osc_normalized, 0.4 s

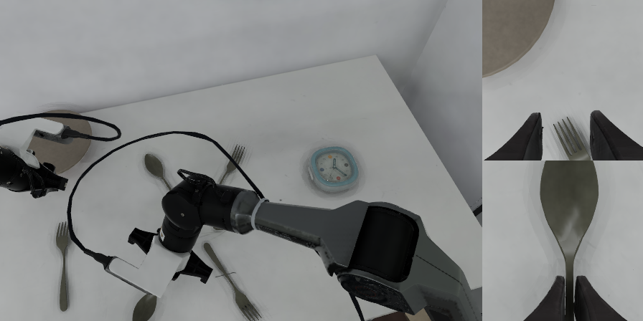R 249 123 53, -12 35 -93, 63 75 20, 5. L 438 292 130, 28 -16 -95, -49 -87 0, 27. Camera 13 44 770, 51 -13 -85, -25 -97 0

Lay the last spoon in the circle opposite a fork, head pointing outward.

[-0.001, -0.001, -0.083, 0.002, 0.006, -0.005, 1.00, 0.000, 0.000, 0.000, 0.000, 0.000, 0.000, 0.38]
